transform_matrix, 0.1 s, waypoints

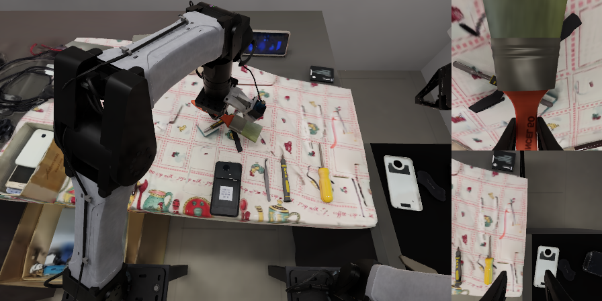R 319 -365 221, 41 1 -91, 0 -100 -1, 41. L 398 32 59, 2 6 -100, -91 40 1, 23. Camera 56 -3 551, 43 2 -90, 2 -100 -1
right matrix: 0.912 -0.002 0.410 0.319 -0.005 -1.000 0.008 -0.365 0.410 -0.009 -0.912 0.221; gripper: 0.041
left matrix: -0.404 -0.914 0.018 0.398 -0.912 0.405 0.063 0.032 -0.065 0.009 -0.998 0.059; gripper: 0.023

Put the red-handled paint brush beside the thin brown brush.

right matrix: 0.914 0.005 0.405 0.319 0.002 -1.000 0.009 -0.365 0.405 -0.007 -0.914 0.221; gripper: 0.042
left matrix: -0.398 -0.917 0.016 0.396 -0.916 0.398 0.054 0.034 -0.056 0.007 -0.998 0.065; gripper: 0.000
